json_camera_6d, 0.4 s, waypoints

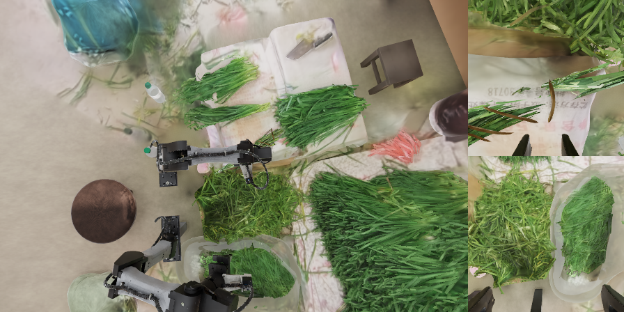R -13 400 832, 44 4 90, 6 100 -8, 93. L 45 10 1082, 2 7 100, -98 20 0, 28. Camera 1439, 1 -8 -100
{"right": {"position": [-0.013, 0.400, 0.832], "rotation": [0.896, -0.088, -0.435, 0.060, 0.995, -0.076], "gripper": 0.093}, "left": {"position": [0.045, 0.010, 1.082], "rotation": [0.200, 0.977, -0.071, -0.980, 0.201, 0.003], "gripper": 0.028}}

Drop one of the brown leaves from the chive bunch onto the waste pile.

{"right": {"position": [-0.013, 0.400, 0.832], "rotation": [0.896, -0.088, -0.435, 0.060, 0.995, -0.076], "gripper": 0.093}, "left": {"position": [0.037, 0.017, 1.141], "rotation": [0.185, 0.980, -0.075, -0.983, 0.184, -0.025], "gripper": 0.027}}
